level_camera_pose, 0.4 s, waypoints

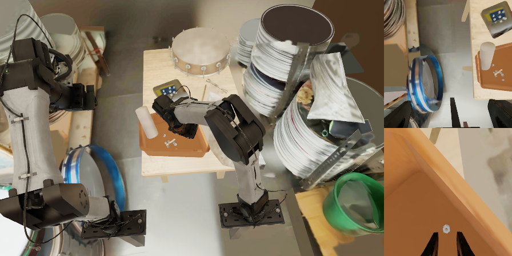R -27 799 507, 18 91 38, 92 -2 -39, 23. L -335 527 428, -2 88 47, 100 -2 8, 92. Camera 833, -1 84 54, 100 1 0
R493700377518591538592498461023 L416632357498588547600498508092

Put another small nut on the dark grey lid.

R493704377518590539592499461024
